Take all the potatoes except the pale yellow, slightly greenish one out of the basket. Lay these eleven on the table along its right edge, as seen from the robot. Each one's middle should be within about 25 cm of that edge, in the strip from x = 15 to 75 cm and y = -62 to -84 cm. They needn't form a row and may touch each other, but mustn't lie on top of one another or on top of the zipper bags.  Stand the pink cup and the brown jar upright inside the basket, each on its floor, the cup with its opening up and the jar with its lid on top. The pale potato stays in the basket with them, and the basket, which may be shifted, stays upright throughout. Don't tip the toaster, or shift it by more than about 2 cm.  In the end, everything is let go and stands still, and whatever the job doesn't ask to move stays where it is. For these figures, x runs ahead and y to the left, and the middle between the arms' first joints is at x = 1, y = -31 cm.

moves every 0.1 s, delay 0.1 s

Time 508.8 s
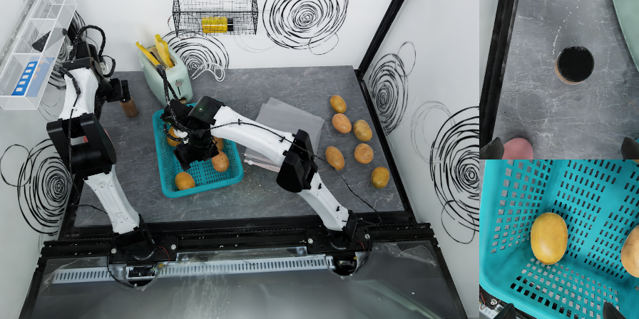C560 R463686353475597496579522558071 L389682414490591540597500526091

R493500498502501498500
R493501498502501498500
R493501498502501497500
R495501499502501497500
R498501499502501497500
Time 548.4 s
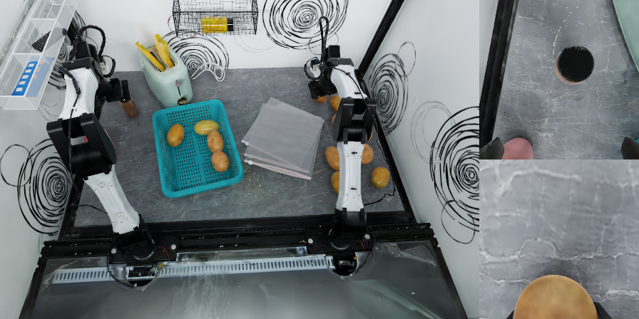C560 R582716454500592538596489526072 L389682414490591540597500526091

hold
hold
hold
R499477494501501500500
R499454489503501500500
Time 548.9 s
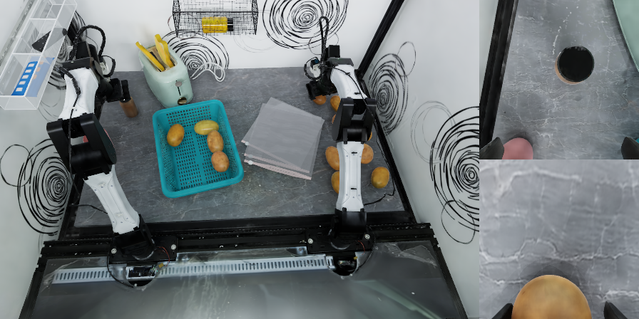C560 R582716454500593537596489526072 L389682414490591540597500526091

R495433483505500499500
R491411479507499499500
R492421486508499499500
R485429481506500499500
R476443473501499499500
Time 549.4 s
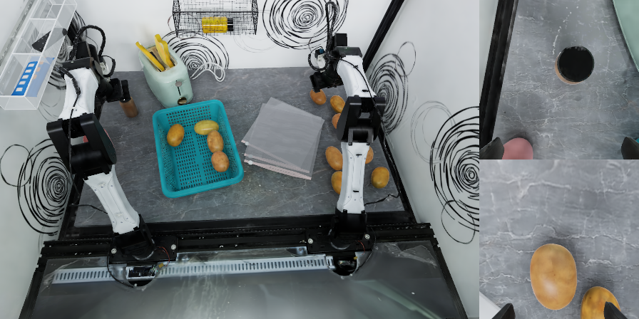C560 R582696449501591542596488526072 L389682414490591540597500526091

R466457466497499498500
R462462463497499498500
R464467463498500498500
R468472465499501498500
R470474467501502497500
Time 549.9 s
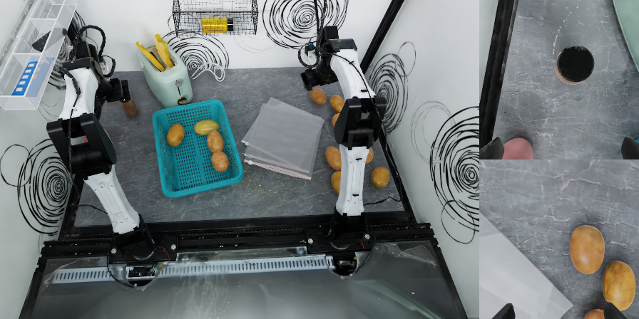C560 R567687437499593536594489532072 L389682414490591540597500526091

R469476468501502497500
R477478476503502497500
R476477478504502497500
R475479476504502497500
R471479473505502497500
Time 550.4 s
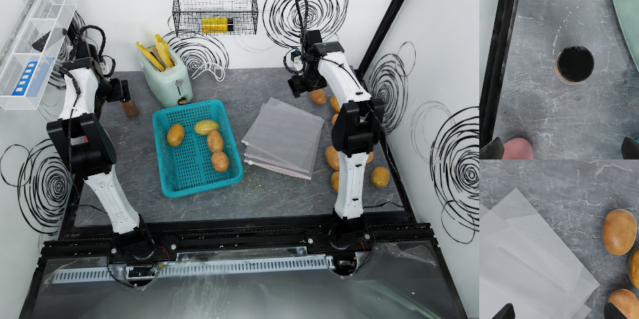C560 R554685425500595532593488535072 L389682414490591540597500526091

R476479479506502498500
R475479480506502498500
R475479480507503498500
R472482476506503498500
R477482479506502498500
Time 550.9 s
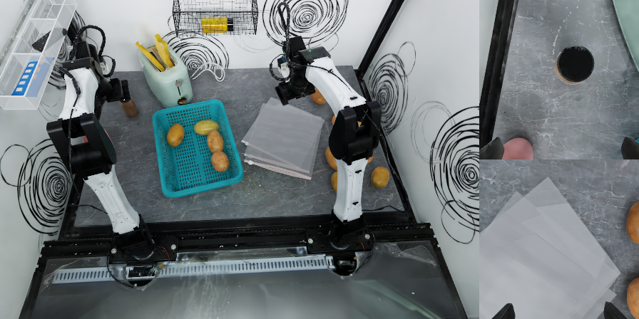C560 R543684417502595532592486537072 L389682414490591540597500526091

R476481480506502499500
R476482479506503498500
R473483475506503498500
R479484478505502498500
R479484476505502498500
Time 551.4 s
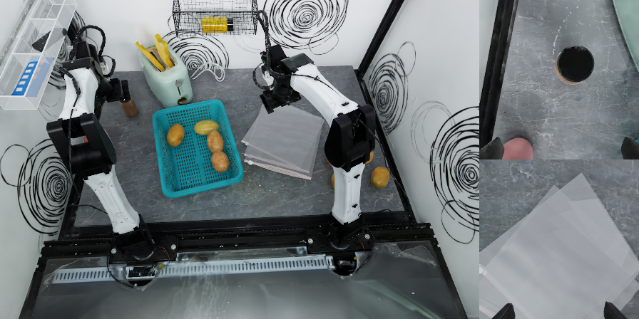C560 R529683408501594534590484540072 L389682414490591540597500526091

R479485475505503498500
R476486471504503498500
R481486475504502498500
R481487475504503498500
R482487474504503498500
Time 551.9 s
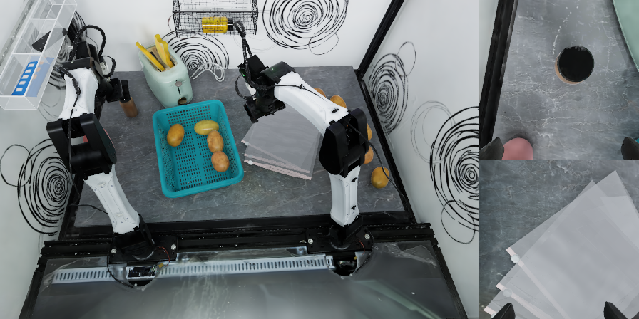C560 R518683400501594534589483542072 L389682414490591540597500526091

R478488472504503498500
R482488476504503498500
R481489476504503498500
R481490477505503498500
R476491476505503498500
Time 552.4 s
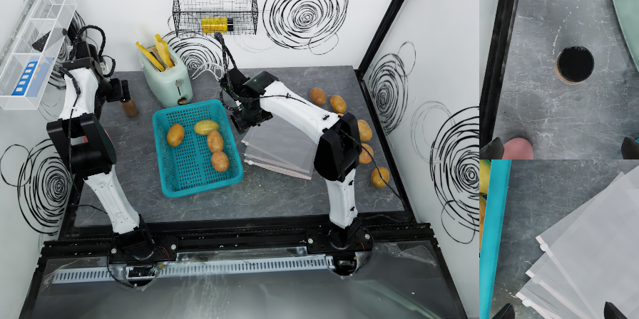C560 R508683389503594534588482543072 L389682414490591540597500526091

R481492481505503498500
R479495481504503498500
R480500480503503497500
R476503477503503496500
R482502481503503496500
